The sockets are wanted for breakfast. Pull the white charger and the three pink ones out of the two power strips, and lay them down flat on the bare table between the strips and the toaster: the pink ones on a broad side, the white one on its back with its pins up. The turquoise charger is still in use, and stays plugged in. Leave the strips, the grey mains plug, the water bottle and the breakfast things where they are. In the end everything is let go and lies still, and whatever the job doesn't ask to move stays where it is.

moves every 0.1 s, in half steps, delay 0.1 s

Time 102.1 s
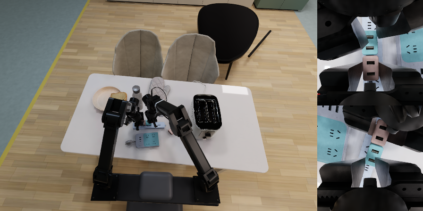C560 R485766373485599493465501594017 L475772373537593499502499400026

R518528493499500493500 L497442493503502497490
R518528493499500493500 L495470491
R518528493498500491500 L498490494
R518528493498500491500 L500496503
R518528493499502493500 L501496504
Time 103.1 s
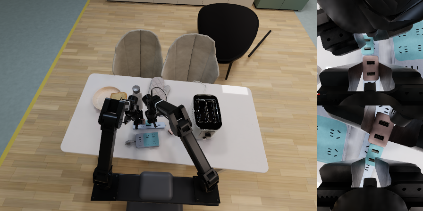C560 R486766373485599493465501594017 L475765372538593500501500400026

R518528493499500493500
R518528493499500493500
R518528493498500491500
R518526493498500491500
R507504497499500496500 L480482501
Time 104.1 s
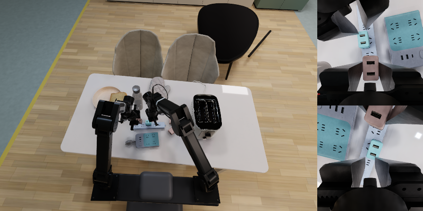C560 R488755373481598492461500592030 L472756367537592512483519403026

R513446487492442548538 L540482486564548509490
R503456482493438552520 L537480488564548509490
R494458477493436555508 L533480493559542509490
R496458480493438555500 L532478495555538507490
R497466477492444548500 L526480500545530505490
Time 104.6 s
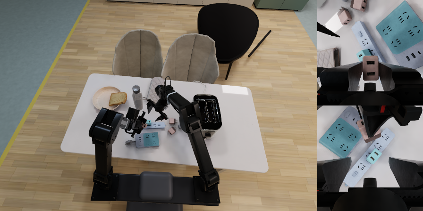C560 R489744371452583471429482568067 L480754360540584536450553432026

R498472476493450542500 L523482502537524504490
R493488472494464531500 L515486506527514504490
R487500472495476522500 L508488506518508503490
R478514476500488513500 L503490507511504501490
R471524477501494507500 L502492509507502499490
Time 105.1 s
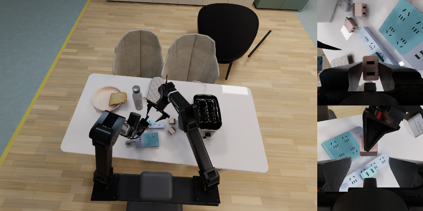C560 R488743366445570454419469550067 L483752359543579544442562447026

R465528479 L502494506
R465528482 L502494506
R471524487 L502494506
R476518489 L501496504
R483508495
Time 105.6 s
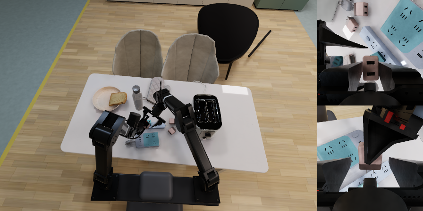C560 R481751360445570453418469549067 L483752360544578545442563448026

R486502499
R493496501503502503460
R496496501501502504460
R497494503501500504460
R498492504501500504461
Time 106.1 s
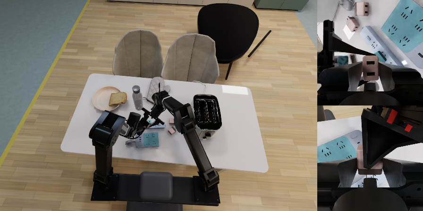C560 R480752359445570454419468549040 L483752360544577546442563449026

R497492503501500504461
R497494503500500503461
R497494503 L500500500500500500528
R497494503 L502500499500500500528
L500502497498500501523
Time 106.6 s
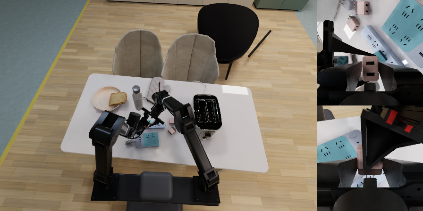C560 R480751360444569454419467549040 L483751361544577546442564449048

L500502497498500501505
hold
hold
hold
L495492497
L491484492
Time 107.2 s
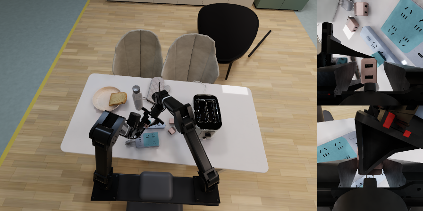C560 R480751360444569454419467549040 L483751360544577546442563449053

R504502499502498499490 L485476484
R507502499504496499490 L481472480
R526508497513482500490 L477464475
R546510496523468500490 L476460473
R566512493533452499490 L479462474
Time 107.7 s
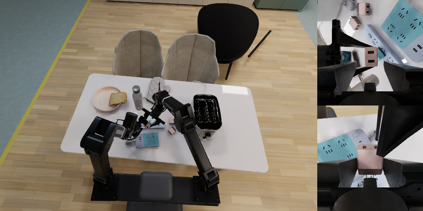C560 R484753359449572453415464539040 L478743356543577547443564449053

R582514493540442498490 L481466474
R586518492543436499490 L484468477
R586520495544432500490 L488468482
R586520497545432502490 L491470486
R585518500547432501490 L493472488
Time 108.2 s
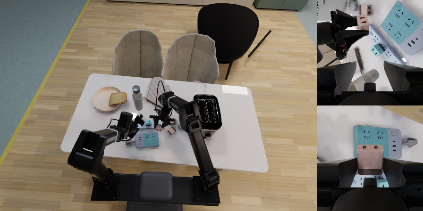C560 R504757356471586458409462484040 L475734352543577547442563448053

R584518502547432501490 L494476492
R582518503547432501490 L495478494
R582520506547434501490 L498486494
R580520507548434502490 L500490497
R580524510548432502490 L500494500
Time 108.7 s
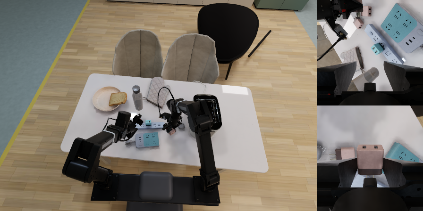C560 R525762353488597479432477431040 L474730350543578546442563448053

R580528510547432501490 L501496502
R566544511541442500490 L503496503
R553558514537450501490 L503496503
R525566515524468501490 L503496503
R507568515514484501490
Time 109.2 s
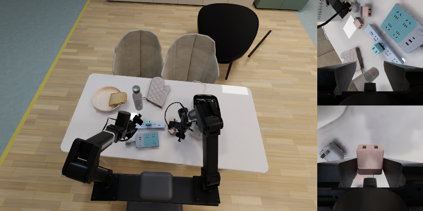C560 R540775352492600500466498406040 L474730350543578546442563448053

R496554511507494502490
R495538509
R495518509
R496504508
R497498505
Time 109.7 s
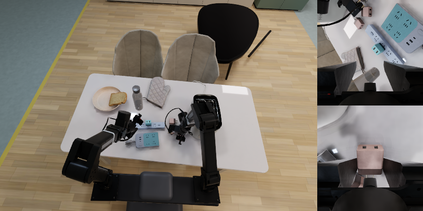C560 R540783353492600502469500405040 L474730350543578546442563448053

R498498504
R497498503
R497498503
hold
hold
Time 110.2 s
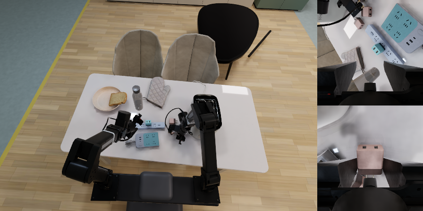C560 R540783353492600503469500405040 L474730350543578546442563448053

hold
hold
hold
hold
R500498500500502500517
R500500500500502500517
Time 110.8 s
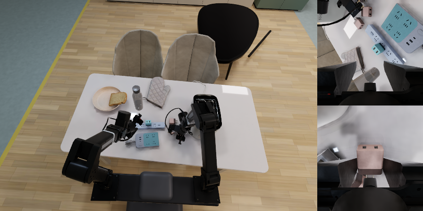C560 R540783354491600503468500405041 L474730350543578546442563448053

R500500500500500500515
hold
hold
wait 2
R502478499
R502456499
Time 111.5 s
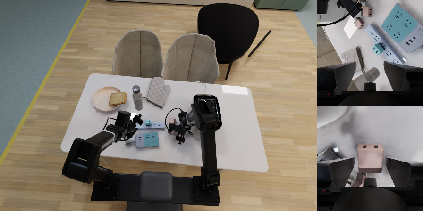C560 R540782353491600503468500405056 L474730350543578546442563448053

R502422499
R502402493
R498400488
R495408481
R492424478
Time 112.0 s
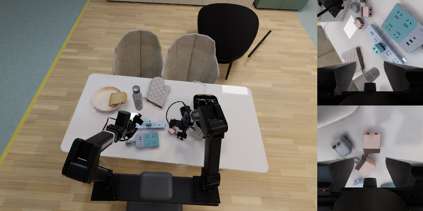C560 R540760354491599505469502405056 L474730350543578546442563448053

R495436481
R496454485
R497464490
R498480494
R499492498
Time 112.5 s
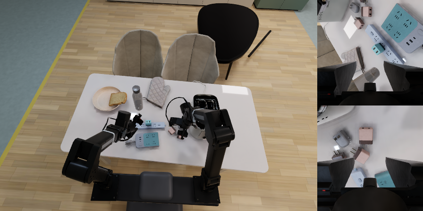C560 R539749351491600503469500405056 L474730350543578546442563448053

hold
hold
hold
hold
hold
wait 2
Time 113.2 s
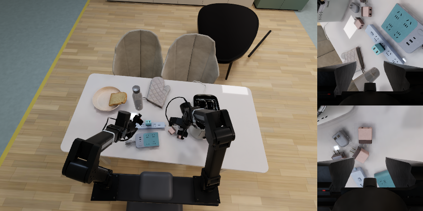C560 R538749350491600503468500405056 L474730350543578546442563448053

hold
hold
hold
hold
hold
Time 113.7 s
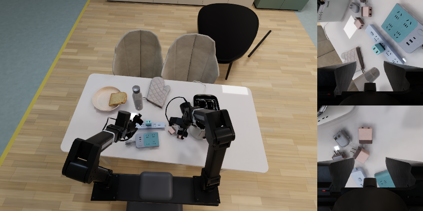C560 R539749351491600503468500405056 L474730350543578546442563448053

hold
hold
hold
hold
hold
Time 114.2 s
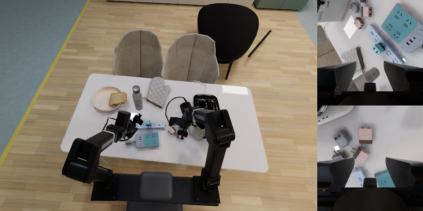C560 R539749351491600503468500405056 L474730350543578546442563448053

done
